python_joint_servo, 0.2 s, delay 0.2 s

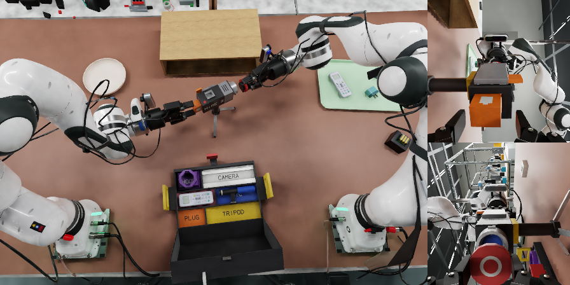R joints 1 47 17 -97 70 90 -52, 471 -107 192, -49 87 -1, 1 -1 -100, 52. L joints -25 18 -6 -150 -135 100 83, 378 91 190, 29 -96 1, -2 1 100, 65. Camera -57 17 1048, 33 0 -94, -2 -100 0
right.servo_j([0.020, 0.819, 0.292, -1.701, 1.216, 1.566, -0.904])
right.gripper.move(0.052)
left.servo_j([-0.438, 0.310, -0.106, -2.619, -2.362, 1.738, 1.445])
left.gripper.move(0.065)

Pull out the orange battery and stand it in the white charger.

right.servo_j([0.029, 0.805, 0.308, -1.737, 1.271, 1.614, -0.912])
right.gripper.move(0.011)
left.servo_j([-0.456, 0.327, -0.125, -2.594, -2.431, 1.770, 1.442])
